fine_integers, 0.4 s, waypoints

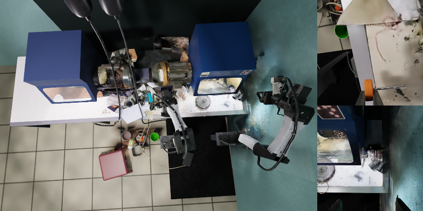R 261 -267 351, 55 0 -83, 0 -100 0, 59. L 222 288 74, -9 18 -98, 98 -17 -12, 8. Camera 74 336 1190, 18 -1 -98, -6 -100 0
26129,-26726,35052,30074,23,9059,5902,22176,28828,7442,-22645,-18894,-715,799

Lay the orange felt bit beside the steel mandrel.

26132,-26735,35046,30080,11,9049,6032,22906,28953,8741,-22763,-18980,-1244,0
